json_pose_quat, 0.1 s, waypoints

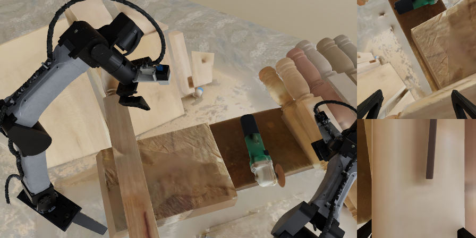R 630 -415 102, 60 0 -80, 63 -62 47, 78. L 386 129 302, 25 -44 -86, -93 -34 -10, 93. Camera 55 -158 912, 42 25 -87, 50 -86 0
{"right": {"position": [0.630, -0.415, 0.102], "rotation": [0.138, 0.853, 0.414, 0.287], "gripper": 0.078}, "left": {"position": [0.386, 0.129, 0.302], "rotation": [0.110, 0.784, -0.562, 0.240], "gripper": 0.093}}

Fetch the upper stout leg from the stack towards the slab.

{"right": {"position": [0.628, -0.414, 0.097], "rotation": [0.137, 0.857, 0.410, 0.282], "gripper": 0.036}, "left": {"position": [0.386, 0.128, 0.302], "rotation": [0.107, 0.786, -0.559, 0.242]}}
